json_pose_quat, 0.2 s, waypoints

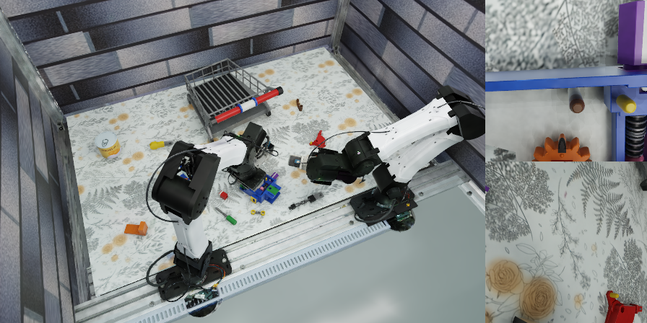R 164 -124 85, 75 10 -66, 62 -47 63, 24. L 194 57 33, 11 -22 -97, -89 -45 0, 16. Camera -344 303 955, 55 -22 -81, -38 -92 0
{"right": {"position": [0.164, -0.124, 0.085], "rotation": [0.173, 0.772, 0.483, 0.375], "gripper": 0.024}, "left": {"position": [0.194, 0.057, 0.033], "rotation": [0.064, 0.844, -0.522, 0.107], "gripper": 0.016}}

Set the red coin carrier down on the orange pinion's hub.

{"right": {"position": [0.178, -0.153, 0.096], "rotation": [0.136, 0.861, 0.354, 0.338], "gripper": 0.025}, "left": {"position": [0.173, 0.081, 0.077], "rotation": [0.020, 0.852, -0.513, 0.097], "gripper": 0.017}}
